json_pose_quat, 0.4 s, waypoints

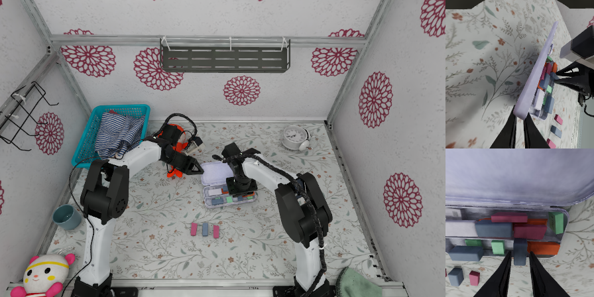R 341 -120 40, 8 2 -100, 19 -98 0, 29. L 431 32 62, 1 -72 -69, -64 -53 55, 11. Camera -111 -50 875, 63 -1 -78, -1 -100 0
{"right": {"position": [0.341, -0.120, 0.040], "rotation": [0.005, -0.995, -0.095, -0.040], "gripper": 0.029}, "left": {"position": [0.431, 0.032, 0.062], "rotation": [0.367, 0.865, -0.313, 0.136], "gripper": 0.011}}

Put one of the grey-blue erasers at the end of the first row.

{"right": {"position": [0.343, -0.119, 0.038], "rotation": [0.006, -0.995, -0.092, -0.042], "gripper": 0.028}, "left": {"gripper": 0.006}}
